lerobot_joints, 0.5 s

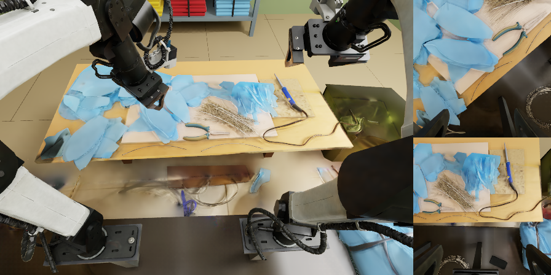R joints -12 77 99 -84 -6 -10, 275 -269 321, 46 1 -89, 0 -100 -1, 94. L joints -24 89 85 -71 0 20, 296 96 209, 24 -11 -96, -69 -72 -9, 75. Camera -108 -19 586, 59 -5 -81, -6 -100 2
{"right_j1.pos": -11.8, "right_j2.pos": 77.0, "right_j3.pos": 98.6, "right_j4.pos": -84.4, "right_j5.pos": -6.3, "right_j6.pos": -10.5, "right_grip.pos": 100, "left_j1.pos": -24.1, "left_j2.pos": 88.6, "left_j3.pos": 85.0, "left_j4.pos": -71.2, "left_j5.pos": 0.1, "left_j6.pos": 19.9, "left_grip.pos": 80}

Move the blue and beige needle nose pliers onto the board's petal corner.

{"right_j1.pos": -11.8, "right_j2.pos": 77.0, "right_j3.pos": 98.6, "right_j4.pos": -84.4, "right_j5.pos": -6.3, "right_j6.pos": -10.5, "right_grip.pos": 100, "left_j1.pos": -32.4, "left_j2.pos": 100.3, "left_j3.pos": 90.1, "left_j4.pos": -68.9, "left_j5.pos": -0.4, "left_j6.pos": 28.5, "left_grip.pos": 72}
